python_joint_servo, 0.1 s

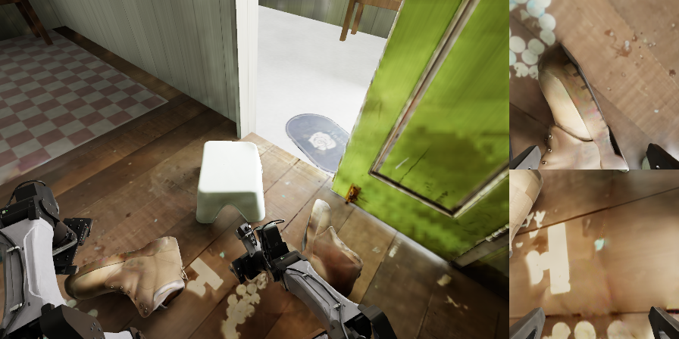R joints 25 75 36 -17 -23 -4, 250 -33 89, 30 59 -75, 64 -71 -30, 91. L joints 35 82 85 -81 -3 -58, 218 402 223, 13 18 -98, 99 6 14, 92. Camera -47 -63 859, 67 -1 -75, 0 -100 1
right.servo_j([0.437, 1.302, 0.636, -0.290, -0.405, -0.062])
right.gripper.move(0.091)
left.servo_j([0.619, 1.427, 1.483, -1.407, -0.058, -1.015])
left.gripper.move(0.092)

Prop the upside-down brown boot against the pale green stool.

right.servo_j([0.361, 1.316, 0.775, -0.380, -0.369, -0.066])
right.gripper.move(0.092)
left.servo_j([0.618, 1.460, 1.438, -1.409, -0.078, -1.164])
